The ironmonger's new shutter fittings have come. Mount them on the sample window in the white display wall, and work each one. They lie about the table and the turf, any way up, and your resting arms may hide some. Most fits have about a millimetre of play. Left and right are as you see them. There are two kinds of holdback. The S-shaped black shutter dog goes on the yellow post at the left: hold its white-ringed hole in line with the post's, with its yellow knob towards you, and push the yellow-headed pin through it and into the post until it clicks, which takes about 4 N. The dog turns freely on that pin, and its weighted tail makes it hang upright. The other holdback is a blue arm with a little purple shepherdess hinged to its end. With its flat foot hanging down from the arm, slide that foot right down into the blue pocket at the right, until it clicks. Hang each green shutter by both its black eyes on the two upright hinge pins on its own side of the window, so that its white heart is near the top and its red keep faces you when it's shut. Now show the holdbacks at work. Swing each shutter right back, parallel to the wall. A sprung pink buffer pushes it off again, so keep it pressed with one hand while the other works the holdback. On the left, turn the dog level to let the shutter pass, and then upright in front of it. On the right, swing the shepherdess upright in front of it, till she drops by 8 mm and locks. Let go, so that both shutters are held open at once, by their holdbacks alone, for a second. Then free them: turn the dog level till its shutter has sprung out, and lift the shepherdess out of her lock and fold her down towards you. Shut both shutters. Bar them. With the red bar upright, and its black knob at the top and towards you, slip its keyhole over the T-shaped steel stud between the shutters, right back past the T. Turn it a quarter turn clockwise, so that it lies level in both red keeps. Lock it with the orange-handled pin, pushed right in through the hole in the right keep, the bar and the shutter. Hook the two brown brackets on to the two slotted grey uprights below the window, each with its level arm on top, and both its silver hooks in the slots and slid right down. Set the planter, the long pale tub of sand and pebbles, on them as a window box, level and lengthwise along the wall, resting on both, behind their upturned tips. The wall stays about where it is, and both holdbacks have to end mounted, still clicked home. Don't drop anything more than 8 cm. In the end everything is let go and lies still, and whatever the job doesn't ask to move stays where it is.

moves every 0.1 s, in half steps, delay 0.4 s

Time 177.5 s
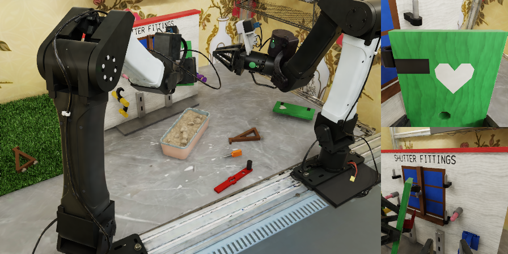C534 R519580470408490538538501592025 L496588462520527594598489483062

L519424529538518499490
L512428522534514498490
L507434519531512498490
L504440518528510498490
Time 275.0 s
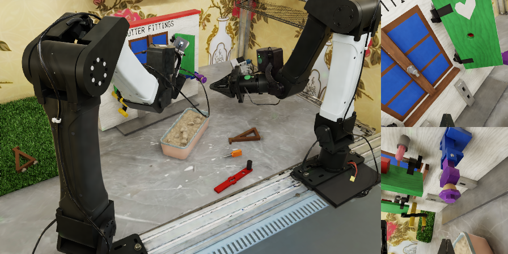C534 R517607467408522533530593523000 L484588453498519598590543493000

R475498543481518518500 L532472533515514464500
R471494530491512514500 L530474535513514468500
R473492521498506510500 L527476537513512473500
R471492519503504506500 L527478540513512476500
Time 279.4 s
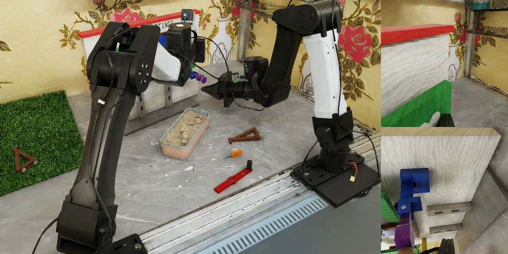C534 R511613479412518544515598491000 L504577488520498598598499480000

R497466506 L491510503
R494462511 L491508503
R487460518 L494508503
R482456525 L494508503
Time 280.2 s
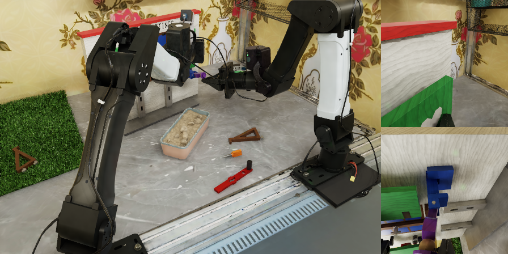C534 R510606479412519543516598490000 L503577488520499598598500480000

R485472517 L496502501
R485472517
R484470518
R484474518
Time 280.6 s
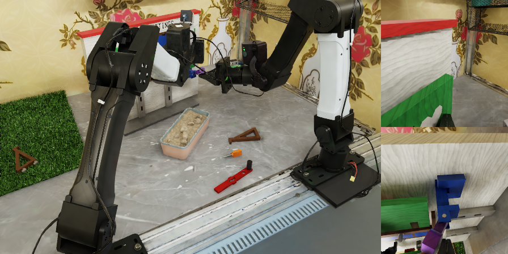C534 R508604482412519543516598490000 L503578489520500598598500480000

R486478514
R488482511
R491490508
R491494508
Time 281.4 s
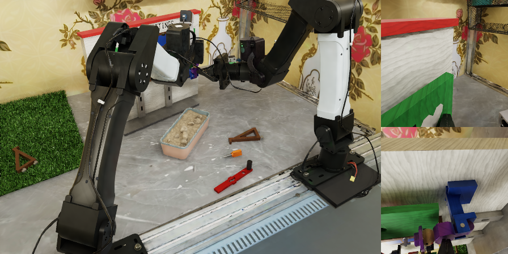C534 R507601484412518544516598491000 L503578489520500598598500480000

R510494490
R513490490
R509484495
R503476497504502504500
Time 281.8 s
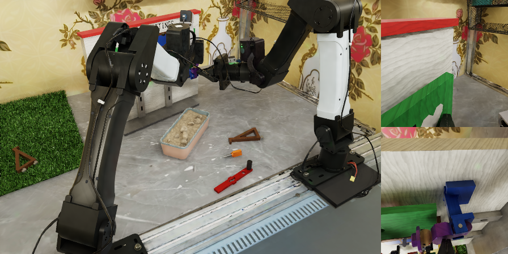C534 R507602484412518544516598491000 L503578489520500598598500480000

R500472500507500504500
R500472500507500504500
R501472501507502504500
R500472500504500504500
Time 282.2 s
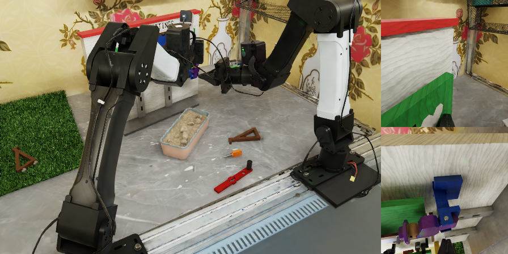C534 R508605482412520543517598489000 L503578489520500598598500480000

R501474501504502504500
R503474503504502504500
R501474501504500504500
R501474501504500504500
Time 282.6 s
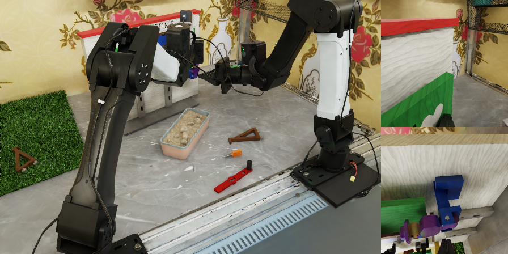C534 R508604482412520543517598490000 L503578489520500598598500480000

R501474501504500504500
R500474500504500504500
R500474500504500504500
R500474500504500504500
R501474501504500504500
R509474492504500504500 L509500495
R515478483 L514500489
R520484475 L517500486
R519486474 L519500482
R513484485 L522502474
R507482493 L528500465
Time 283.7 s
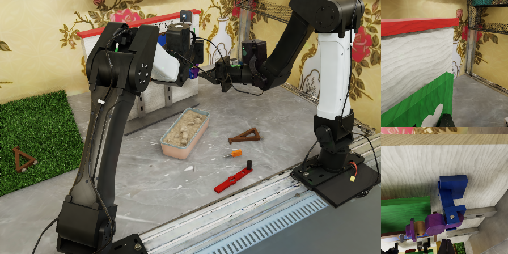C534 R509603482412519544516598491000 L503578489520500598598500480000

R503482500 L539492451
R503484500 L547474442
R500486500512498492540 L514464434505496511514
R499486499522494479540 L478452433504490524510
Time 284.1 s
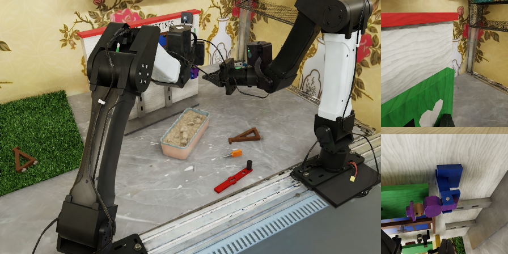C534 R511603478412519544517598490000 L504581488519502598598500481000

R497486497529492470528 L448448434505486534507
R497488500532492464500 L438456438502484540500
R497490506533494460500 L435480438496484545500
R496496504532494458500 L435500438490484548500
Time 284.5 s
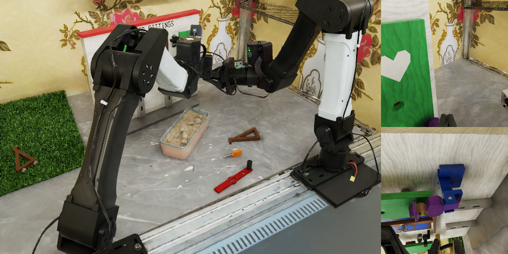C534 R511603478412519544518598493026 L509588481519509598598503481007

R496500504531492457500 L435512435489484549500
R498500504532492455500 L434512436489484549500
R498498504532492455500 L434514436490484551500
R500496503534492457500 L434512436490484551500
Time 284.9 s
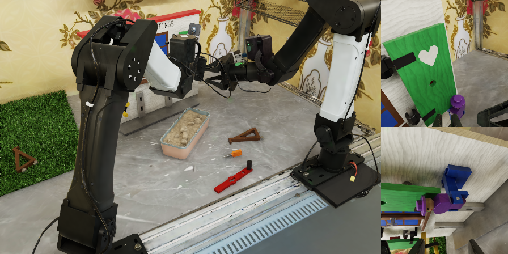C534 R512601477414526544533594509041 L501586472510513599597521487010

R500494503534494457500 L434516436490484551500
R500492503534494457500 L434516436492484549500
R501490504534494457500 L432520438492484549500
R501486507533494460500 L434518439493484548500
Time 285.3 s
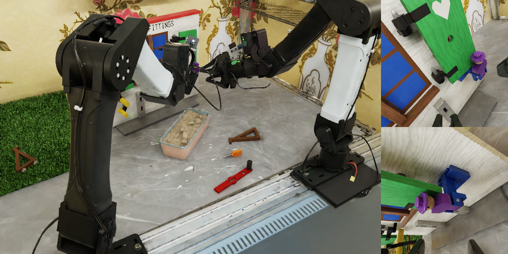C534 R511601477419536545550583524041 L491593463499522597590543491010

R504488507525496471500 L451498458499488534500
R503488506525496471500 L453494459502488531500
R501486504526496469500 L450494456503488533500
R497480506523496475500 L457490461504490527500
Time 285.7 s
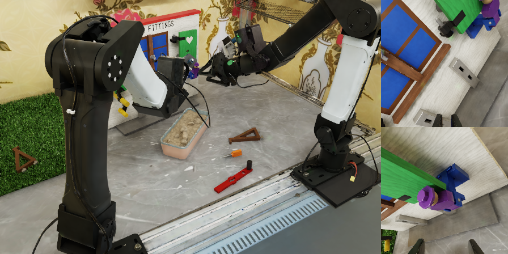C534 R511602477426545549565564540041 L480604453484531594574567491010

R498474507525496474500 L456498459502488531500
R500474508526496472500 L453500459503488533500
R500476506522496476500 L460500464504490527500
R500478506525496474500 L451510478502490526500
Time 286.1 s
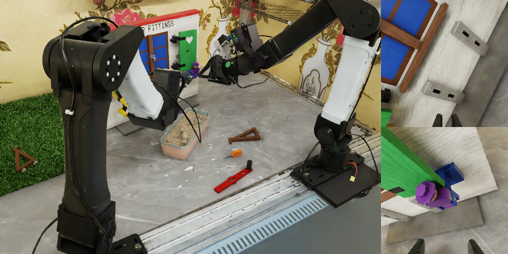C534 R511603477430550551572551548041 L474609447475532591564577490010

R500478506526496472500 L451510495502492523500
R500476506522498476500 L459512498502494517500
R498474507523498478500 L466508505503496511500
R500474508523498478500 L477496514504500504500
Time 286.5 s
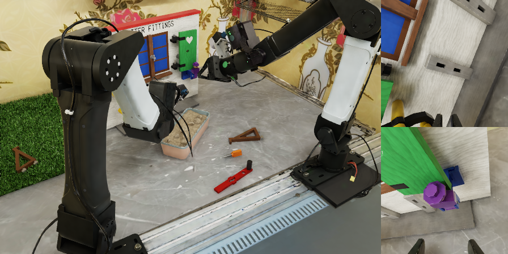C534 R511603477435553555576536555041 L468612442467530589552585491010

R500474508522498479500 L480492519
R497474508517498483500 L488488522506504500500
R494474514513500488500 L502484517507506499500
R488478517510500490500 L510486510507506499500
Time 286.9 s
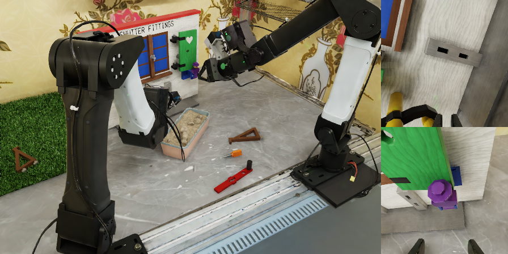C534 R511603477441555559578520560041 L461616443460528587545589491010

R485480519509500492500 L511488506504506499500
R484490518507500493500 L510488504504506499500
R484500518504500490500 L510488504504506499500
R487500515503500492500 L510488504504504499500
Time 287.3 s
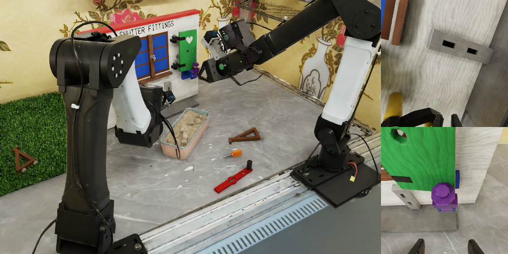C534 R511601478444555562578508562041 L457616445458528587544590492010

R487496512503500494500 L508488503506504497500
R491492508 L508488503506504497500
R493496504 L508488503506504497500
R493496504 L508490503504504499500
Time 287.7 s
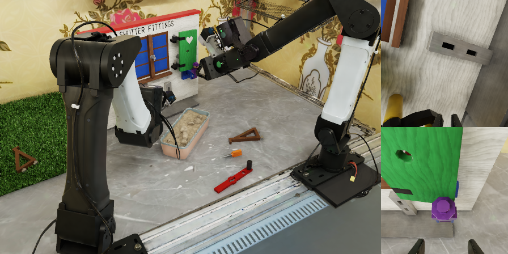C534 R509600480446554564578503563041 L457616445459528587543590492010

R491496503 L508490503504504499500
R493496504 L508490503504504499500
R491496503 L508490503506504497500
R493496504 L508488503506504497500
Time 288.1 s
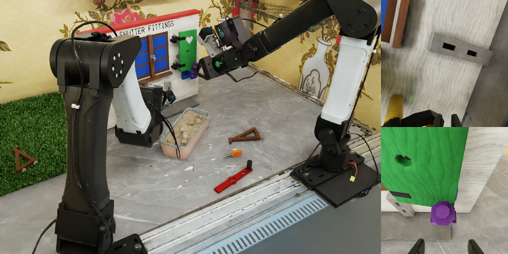C534 R509600481447554565577501563041 L457616445459527587543590492010

R491496505 L507490502504504499500
R491496505 L507492502
R493496504 L508492500
R493494504 L507492502
R493494504 L507492502
R493494504 L507492502
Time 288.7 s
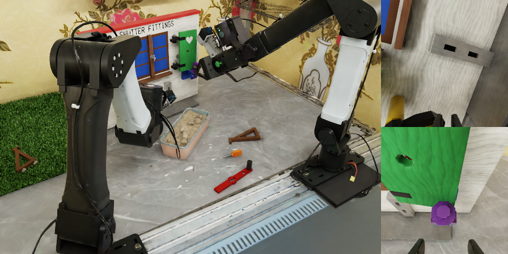C534 R509600481447554565577501563041 L457616445459527587543590492010

R493494504 L508492500
R493494504 L508492500
R493496504 L506492500
R494500503 L506494500
R496500501 L506494500
R496500501 L506494500
R496500501 L506494500
R496500501 L506494500
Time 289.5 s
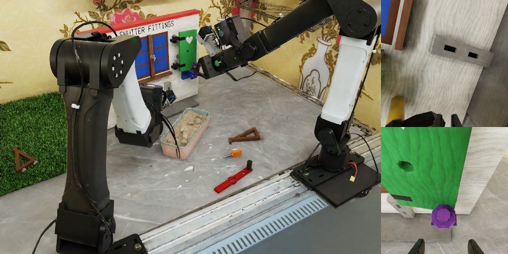C534 R509600481447554565577500563041 L458616445460527588543590493010

R496500501 L506494500
R496500501 L504494499
L504494499
L504494499
L504494499
L504494499
L504496499
L504496499
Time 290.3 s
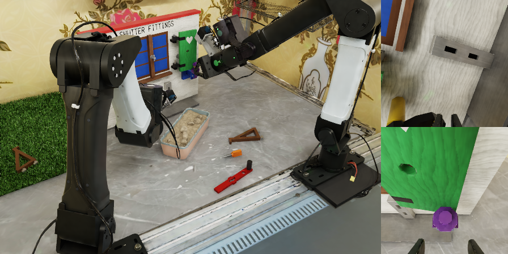C534 R508600481447555565577500563041 L458616446460526588543590493010

R494500511500500500494 L497502494507498485500
R488500522500502500494 L492508488513494471500
R481502529 L485514484519490459500
R482504531 L479518481521486452500
R490504521 L476516478521486452500
R497502511 L475512477519488454500
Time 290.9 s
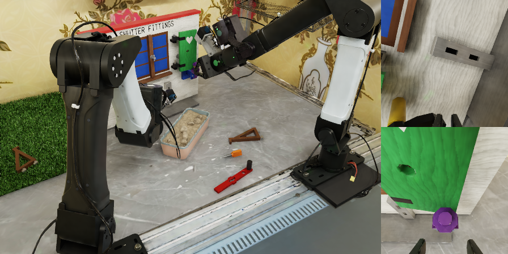C534 R507600482447555565578500563036 L458615446461526588547588495010

R503500506 L471510472518488455500
R504500504 L467508471515488458500
R504500504 L463508467512486458500
R504500504 L457510464510482455500
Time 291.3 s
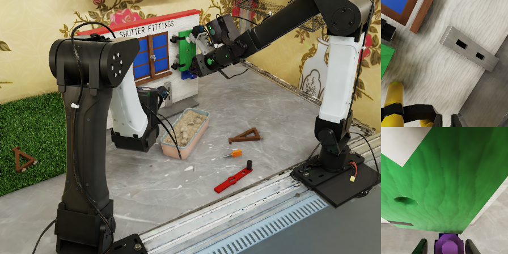C534 R504600485447555565578500563036 L456616444461525589562578505010

R504500504 L454500464512480452500
R504500504 L468482472520484451500
R504500504 L479472478519488457500
R504500504 L483474483515490464500
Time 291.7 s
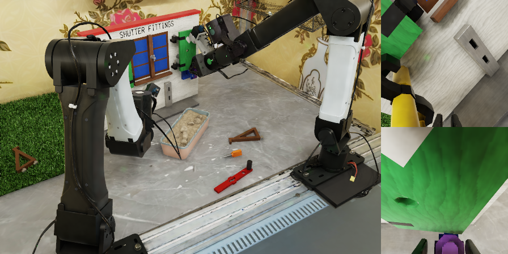C534 R503600485447555565578500563036 L453616441463524590576564514010

R503500503 L486478483511492471500
R503500503 L486482483508492476500
L485486481505492482500
L483486483503492483500
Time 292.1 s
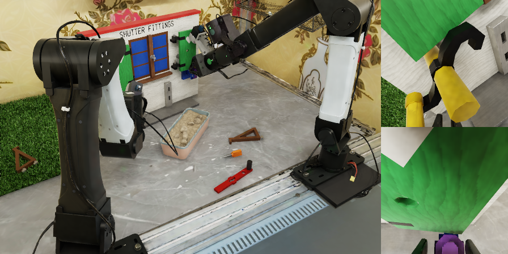C534 R504600485447555565578500563036 L448614438462525589586544525010

L482486481503492486500
L481490483502492490500
L482494484502490493500
L481496485502490496500
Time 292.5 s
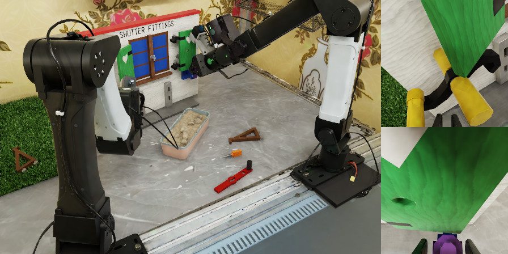C534 R504600486447555565578500563036 L448611438464525590590534527010

L481496485500490497500
L481496485500490497500
L481496485500490497500
L481496485500490497500
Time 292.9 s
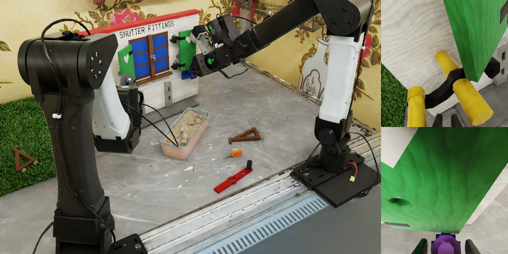C534 R504600486448555565578500563036 L448611437465526590591531527010

L481496485500490497500
L481496485500490500500
L479496487500492500500
L480496488500492500500
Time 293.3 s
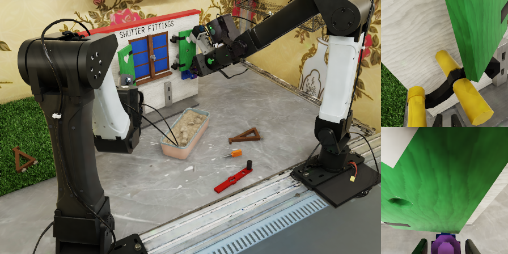C534 R504600486448555565578500563036 L448611437465526590591530527010

L483494491500492500500
L486492491503492500500
L490492493503494500500
L494492494
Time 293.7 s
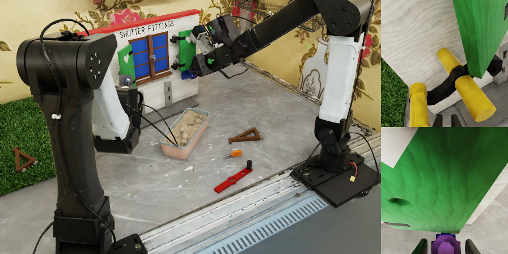C534 R504600486448555565578500563036 L448611437464527590591530527010

L496492496
L497492494
L497492494
L497492494
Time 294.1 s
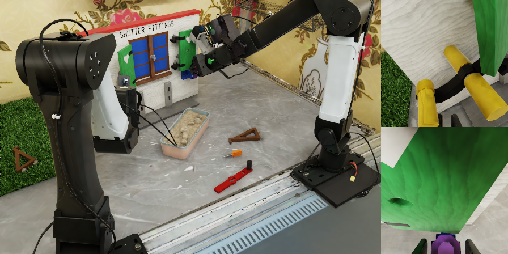C534 R504600486448555565578500563036 L446611436462527589590530530010

L497492494
L497492494
L497492497
L499492499
L500496500
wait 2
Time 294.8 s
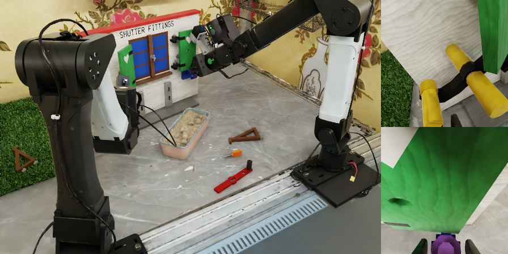C534 R504600486448555565578500563036 L446611436461527588590530530010

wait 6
R500500500500500500495 L507510504497504508500
R500500500500500500495 L514522509491506517500
R500500500500498500495 L521532513487510529500
R500500500500498500495 L525546518481512538500
R500494500500500500495 L534538509481512538500
R500488500500500500495 L537520504485510534500
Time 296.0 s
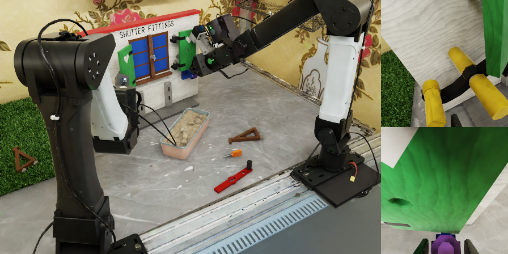C534 R504600486448555565578500563033 L445610436461525589590530531010

R500484500 L536504494492508524500
R499482499 L530506488494504517500
R500478497 L522512482494502511500
R500480497 L513512485493502507500
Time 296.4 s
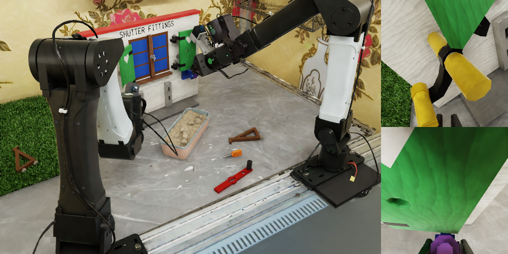C534 R504600486447555565578500563026 L448616436461527588586545525010

R500478497 L510510488494502506500
R500476497 L512506489
R500474497 L516506485
R500472497 L519504485
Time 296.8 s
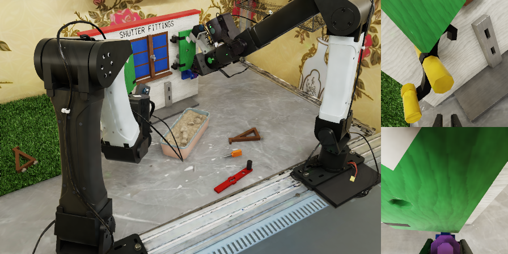C534 R504600486448556564578500563026 L453615434461525589583551522010

R500472497 L516502485
R500472497 L512502492
R500472497 L507504496
R500472497 L506504497
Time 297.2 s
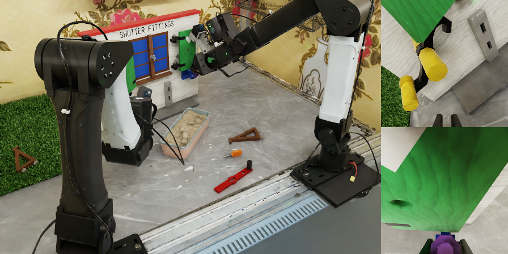C534 R504600486448557564578500563026 L454616432461526588583552521010

R500472497 L507504499
R500472497 L507504499
R500472497 L507504499
R500474497 L507504499
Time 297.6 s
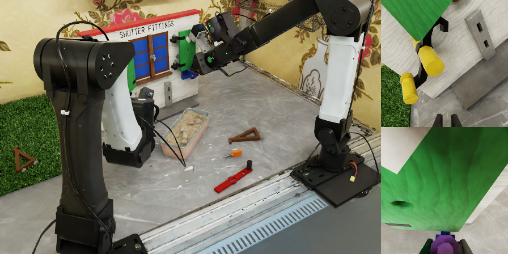C534 R504600486448557564578500563026 L455616431461526588582553521010

R499480499 L507504499
R499488499 L507506499
R499494499 L504506499
R499494499 L501504499
